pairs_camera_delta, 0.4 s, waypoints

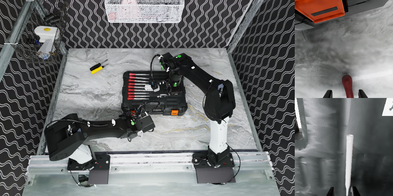R 132 -29 967, 0 51 86, -7 -86 51, 19. L -71 163 935, -3 11 99, 97 24 1, 28. Camera 944, 2 -48 -88

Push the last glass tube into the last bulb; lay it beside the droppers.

R: position x=-4 y=+1 z=+14 rotation rx=+1.4 ry=-0.2 rz=+0.7 grip=+1 | L: position x=-2 y=+10 z=+17 rotation rx=+0.1 ry=+0.2 rz=-0.4 grip=+1
